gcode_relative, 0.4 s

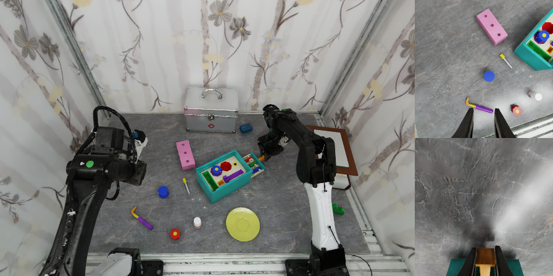R 454 -208 26, -7 11 -99, -87 -50 0, 23. L 243 267 263, 49 -17 -85, -33 -94 0, 25. Camera -127 59 881, 63 -1 -78, -1 -100 0

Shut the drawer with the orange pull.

T1 G91 G1 X-18.9 Y31.4 Z0.2 A0.0 B0.0 C0.0 S0.0
T2 G91 G1 X0.0 Y0.0 Z0.0 A0.0 B0.0 C0.0 S25.1
